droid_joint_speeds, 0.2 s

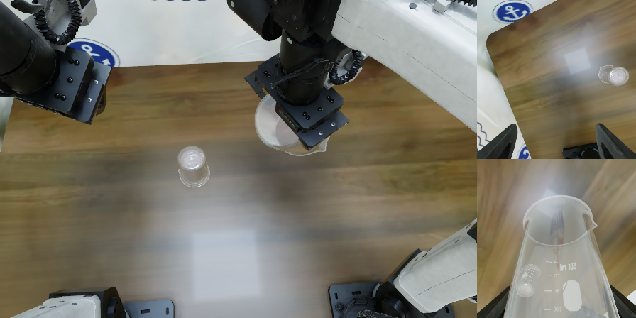R joints 35 97 95 -88 5 94, 254 -66 188, 6 -6 -100, -85 -52 -2, 87. L joints -2 77 90 -83 -2 19, 268 226 258, 34 2 -94, -33 -93 -14, 80. Camera -5 45 608, 43 -6 -90, -8 -100 3

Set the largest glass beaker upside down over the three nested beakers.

[0.07, 0.25, 0.30, 0.05, -0.38, 0.06, 0.18, 0.00, 0.00, 0.00, 0.00, 0.00, 0.00, 0.15]
